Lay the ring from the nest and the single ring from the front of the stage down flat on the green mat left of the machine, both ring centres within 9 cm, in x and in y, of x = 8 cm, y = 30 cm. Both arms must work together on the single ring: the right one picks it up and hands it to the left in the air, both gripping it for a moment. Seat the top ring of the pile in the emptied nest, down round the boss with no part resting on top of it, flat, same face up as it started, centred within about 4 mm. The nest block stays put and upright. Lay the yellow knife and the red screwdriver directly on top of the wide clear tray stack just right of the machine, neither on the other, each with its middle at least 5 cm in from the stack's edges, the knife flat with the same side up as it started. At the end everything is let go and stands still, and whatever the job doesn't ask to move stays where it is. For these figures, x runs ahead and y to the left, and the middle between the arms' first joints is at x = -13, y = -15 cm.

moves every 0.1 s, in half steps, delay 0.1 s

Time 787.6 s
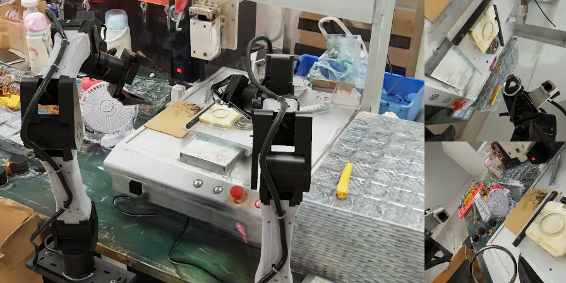C531 R500660571434518573560571537046 L472657569588543521536412531068

R484476461503482546490 L562484468444496457500
R490486467497484538490 L551494472443498464500
R493496474493488530490 L544508475448498473500
R498508483489490523490 L536518482452498482500
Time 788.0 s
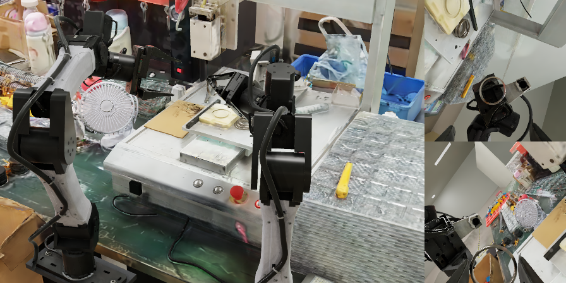C531 R497653567427496568542577549046 L480651567595526518517410540068

R501518488489492519490 L533524485458500488500
R500520491490494516490 L529526490464500491500
R500518491491494514490 L526528493470500495500
R501516493493494513490 L524528494473498496500
